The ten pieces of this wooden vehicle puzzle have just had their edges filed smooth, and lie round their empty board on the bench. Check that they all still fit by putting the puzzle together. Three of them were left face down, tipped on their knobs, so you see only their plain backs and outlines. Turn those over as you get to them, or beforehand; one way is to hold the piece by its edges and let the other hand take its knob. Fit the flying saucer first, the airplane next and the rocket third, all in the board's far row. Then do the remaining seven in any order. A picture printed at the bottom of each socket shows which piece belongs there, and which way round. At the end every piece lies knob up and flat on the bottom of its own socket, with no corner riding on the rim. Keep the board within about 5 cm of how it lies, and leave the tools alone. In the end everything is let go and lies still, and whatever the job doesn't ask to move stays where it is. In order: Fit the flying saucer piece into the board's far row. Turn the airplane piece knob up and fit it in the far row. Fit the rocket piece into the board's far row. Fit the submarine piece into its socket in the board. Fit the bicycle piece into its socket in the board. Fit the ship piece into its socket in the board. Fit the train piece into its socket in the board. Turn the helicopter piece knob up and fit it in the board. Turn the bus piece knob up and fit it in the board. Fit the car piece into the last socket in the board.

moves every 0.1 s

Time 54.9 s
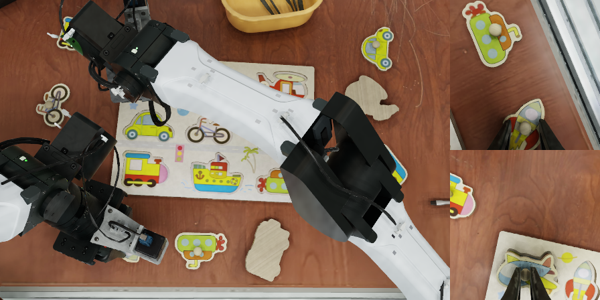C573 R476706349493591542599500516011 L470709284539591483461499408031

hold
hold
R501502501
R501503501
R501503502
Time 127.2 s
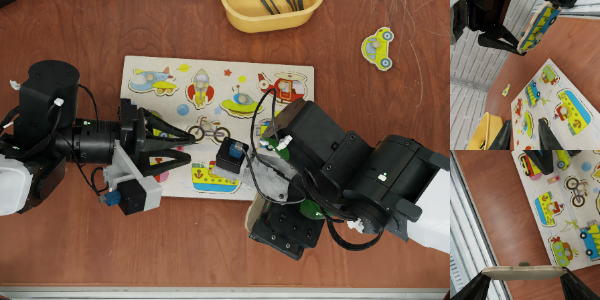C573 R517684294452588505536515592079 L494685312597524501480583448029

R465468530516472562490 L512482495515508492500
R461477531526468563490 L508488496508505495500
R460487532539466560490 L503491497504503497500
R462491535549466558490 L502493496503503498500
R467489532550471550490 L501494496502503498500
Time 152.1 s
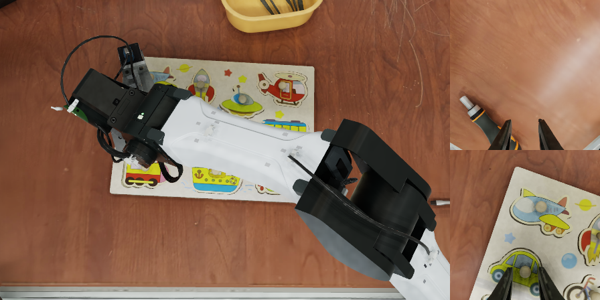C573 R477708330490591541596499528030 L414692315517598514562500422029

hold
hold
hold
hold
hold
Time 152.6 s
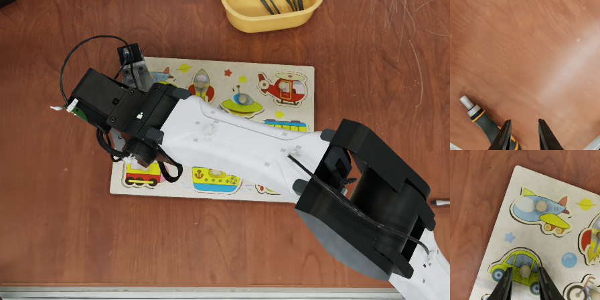C573 R477708329490591540596498528030 L414692315517598514562500422029

R499487501502500503500
R497475502503500505500
R495464503505500508500
R494452504506500510500
R498451503506500509500
R504455502505500508500
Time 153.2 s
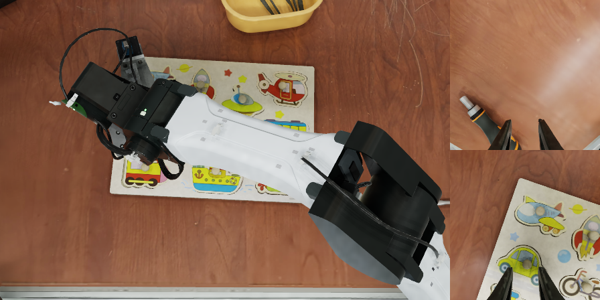C573 R476702330486590542596502528030 L414692315517598514562500422029

R526463499503501504500
R547470495501501501500
R564472494500501500500
R569470494
R570472493502500503500
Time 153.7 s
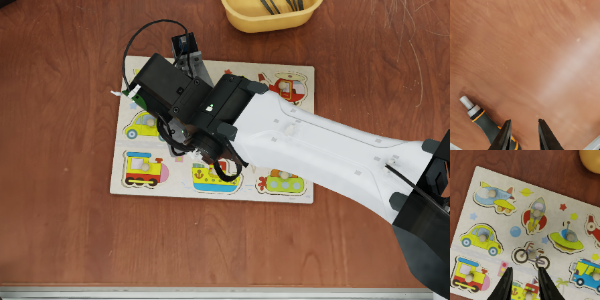C573 R496697327490591539597499526030 L414692315517598514562500422029

R568475492502499503500
R566480493503498503500
R566485493503497503500
R567491492503497503500
R567493492503497503500
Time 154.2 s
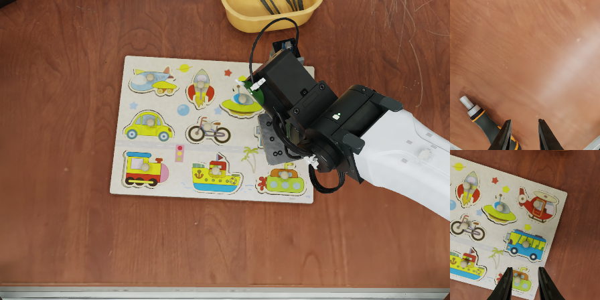C573 R530693322493593537597498524030 L414692315517598514562500422029

R566497492504496503500
R565499492504495503500
R563502492505494502500
R561504493505493502500
R545503494505492502500
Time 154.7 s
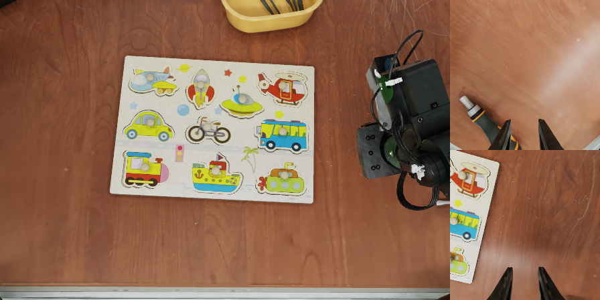C573 R561696318494593536598499520030 L414692315517598514562500422029

R530501497506491502500
R509498500506491502500
R499496502506492502500
R496495503506495502500
R497495504505497502500
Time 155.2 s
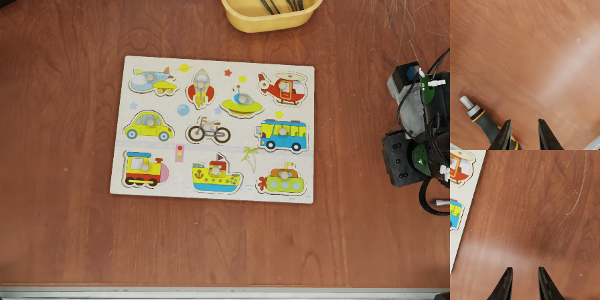C573 R566697317491593536596499526030 L414692315517598514562500422029

R498495503505499502500
R498495503505499502500
R498496503505500502500
R499497503503500501500
R500499502
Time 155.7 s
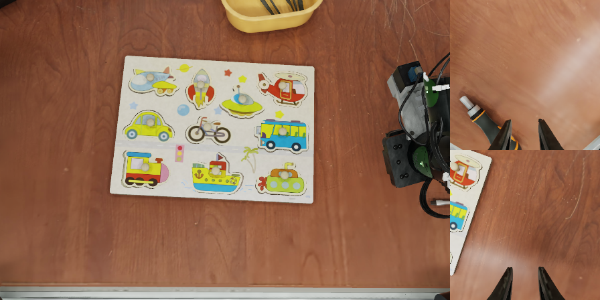C573 R566696317489591540596500528030 L414692315517598514562500422029

hold
hold
hold
hold
hold
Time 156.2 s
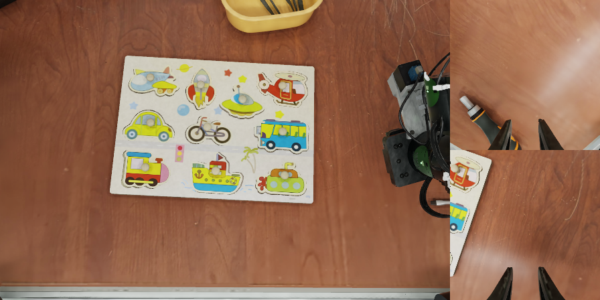C573 R566696318489591540596500527030 L414692315517598514562500422029

hold
hold
hold
hold
hold
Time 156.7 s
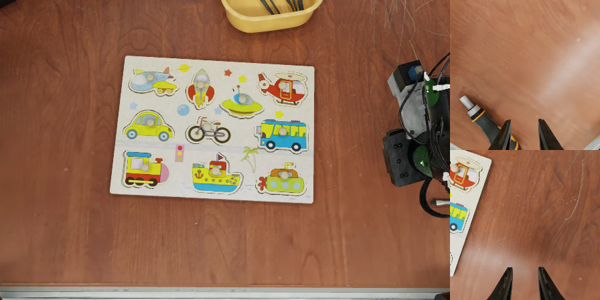C573 R566696318489591540596500527030 L414692315517598514562500422029

hold
hold
hold
hold
hold
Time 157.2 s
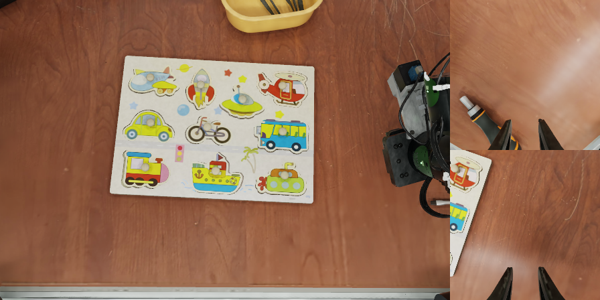C573 R566696318489591540596500527030 L414692315517598514562500422029

done
